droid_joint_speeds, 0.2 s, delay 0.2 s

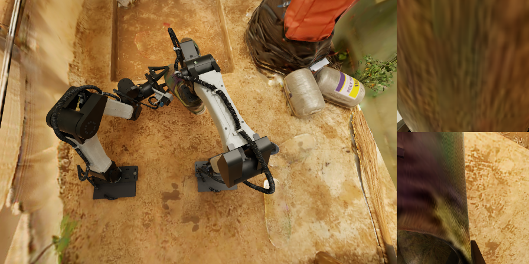R joints 19 84 78 -70 10 -6, 296 -160 185, 28 -8 -96, 37 -91 19, 10. L joints -21 118 44 78 38 81, 403 -40 148, 50 -86 5, -8 -11 -99, 94. Camera -10 -123 744, 25 -5 -97, -6 -100 3

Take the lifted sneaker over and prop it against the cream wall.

[0.00, 0.00, 0.00, 0.00, 0.00, 0.00, 1.00, 0.04, 0.02, 0.02, 0.04, 0.08, 0.01, 0.42]
